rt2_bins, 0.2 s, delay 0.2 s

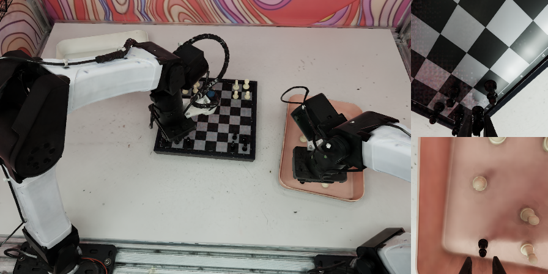R 201 -200 49, 23 3 -97, -2 -100 -4, 19. L 280 100 57, 3 -2 -100, -82 -57 -1, 9. Camera -126 1 708, 53 4 -85, 5 -100 -1

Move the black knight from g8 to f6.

0 137 116 127 126 122 140 202 139 121 129 128 127 128 255
